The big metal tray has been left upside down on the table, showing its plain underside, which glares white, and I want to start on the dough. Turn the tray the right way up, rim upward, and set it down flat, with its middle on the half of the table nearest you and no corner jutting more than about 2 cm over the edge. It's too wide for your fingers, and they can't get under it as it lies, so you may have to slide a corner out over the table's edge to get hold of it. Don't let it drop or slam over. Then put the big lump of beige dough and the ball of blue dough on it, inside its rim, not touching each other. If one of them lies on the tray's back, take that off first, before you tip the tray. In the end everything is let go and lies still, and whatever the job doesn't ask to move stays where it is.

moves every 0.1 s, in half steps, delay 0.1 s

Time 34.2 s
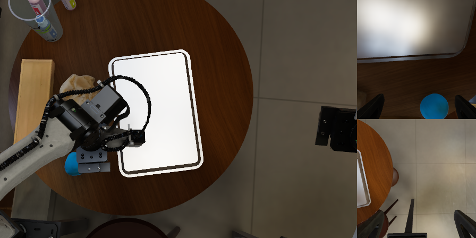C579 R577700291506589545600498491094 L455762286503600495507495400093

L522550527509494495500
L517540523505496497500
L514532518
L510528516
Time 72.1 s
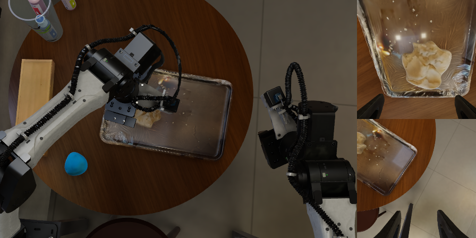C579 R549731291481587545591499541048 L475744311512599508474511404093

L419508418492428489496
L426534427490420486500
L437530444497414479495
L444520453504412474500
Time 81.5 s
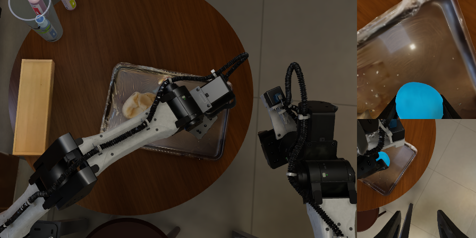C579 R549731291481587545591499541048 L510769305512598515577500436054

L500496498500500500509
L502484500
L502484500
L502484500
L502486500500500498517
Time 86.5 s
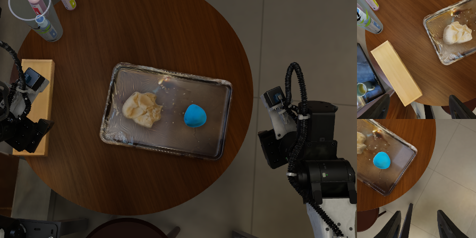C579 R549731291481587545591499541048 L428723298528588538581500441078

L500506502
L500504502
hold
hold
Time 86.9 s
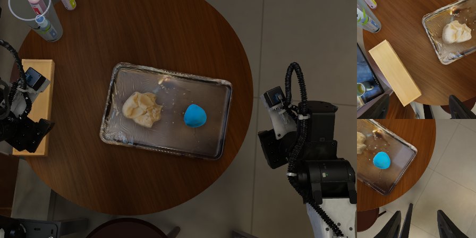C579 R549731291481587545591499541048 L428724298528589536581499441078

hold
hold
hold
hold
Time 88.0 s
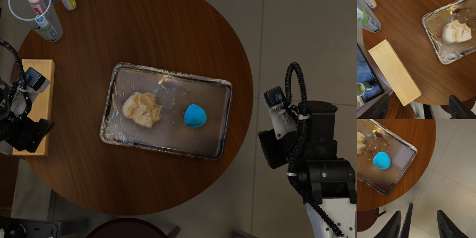C579 R549731291481587545591499541048 L428724298528589536581499441078

done
